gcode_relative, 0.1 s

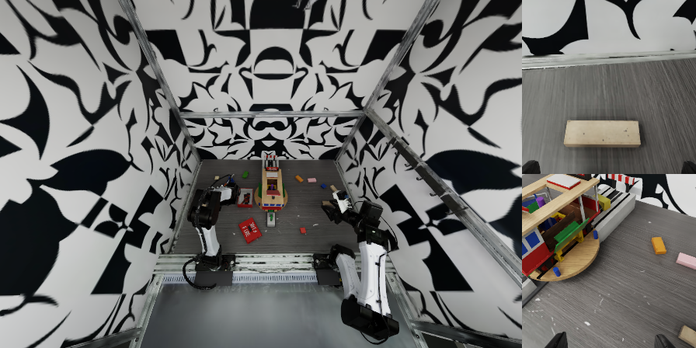R 214 -260 241, 75 47 -46, 53 -85 0, 54. L 316 397 65, 11 86 -50, 99 -12 3, 90. Camera -116 79 904, 62 -1 -78, -1 -100 1

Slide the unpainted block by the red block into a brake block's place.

T1 G91 G1 X0.0 Y0.0 Z0.0 A0.0 B0.0 C0.0 S54.7
T2 G91 G1 X0.0 Y0.0 Z0.0 A0.0 B0.0 C0.2 S91.0
